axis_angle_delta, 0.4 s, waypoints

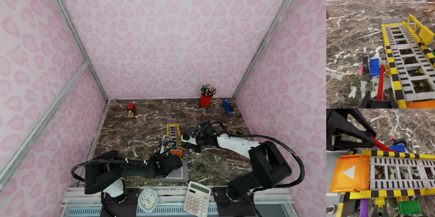R 244 -68 83, 4 75 -66, 100 -5 0, 6. L 228 61 80, 85 -5 -53, -9 -99 -5, 22. Camera -122 59 876, 65 1 -76, -1 -100 -2

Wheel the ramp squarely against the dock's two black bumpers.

right position: -0.5 0.3 -0.1; rotation: 0.82 -0.21 0.53 1.0; gripper: 0.3
left position: -0.4 -0.5 1.1; rotation: -0.32 -0.92 0.23 12.9; gripper: 2.0
